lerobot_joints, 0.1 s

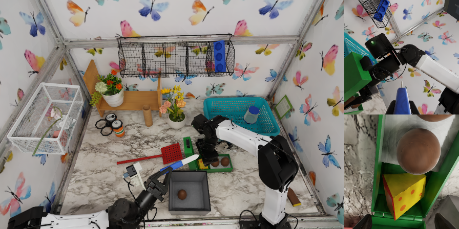R joints 37 111 86 -65 -4 111, 291 -86 73, -4 8 -100, -98 -22 2, 65. L joints -78 42 5 56 -35 -49, 152 77 255, 73 -63 26, -50 -24 83, 14. Camera -132 63 886, 65 -1 -76, -2 -100 -1
{"right_j1.pos": 37.0, "right_j2.pos": 110.9, "right_j3.pos": 86.4, "right_j4.pos": -64.6, "right_j5.pos": -4.5, "right_j6.pos": 111.4, "right_grip.pos": 71, "left_j1.pos": -77.8, "left_j2.pos": 42.2, "left_j3.pos": 4.5, "left_j4.pos": 56.5, "left_j5.pos": -35.4, "left_j6.pos": -49.1, "left_grip.pos": 15}

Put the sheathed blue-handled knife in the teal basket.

{"right_j1.pos": 32.8, "right_j2.pos": 103.5, "right_j3.pos": 82.1, "right_j4.pos": -70.0, "right_j5.pos": -5.6, "right_j6.pos": 99.4, "right_grip.pos": 70, "left_j1.pos": -77.8, "left_j2.pos": 42.2, "left_j3.pos": 4.5, "left_j4.pos": 56.5, "left_j5.pos": -35.4, "left_j6.pos": -49.1, "left_grip.pos": 0}
